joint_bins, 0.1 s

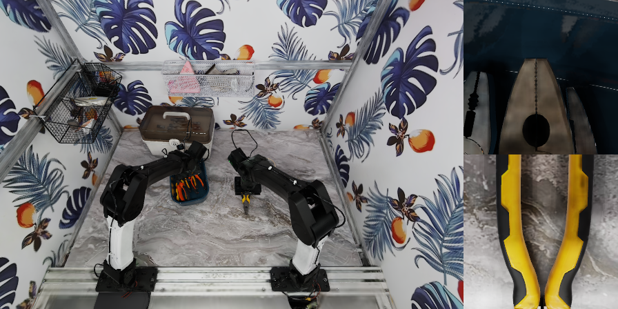R joints 33 102 76 -55 6 31, 311 -127 79, 16 0 -99, 0 -100 0, 49. L joints -29 120 87 -39 -26 -48, 437 145 44, 45 25 -86, 41 -91 -5, 46. Camera -119 -64 882, 62 0 -79, 0 -100 0

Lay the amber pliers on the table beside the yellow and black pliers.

128 128 128 128 128 128 134 128 128 127 128 128 128 0
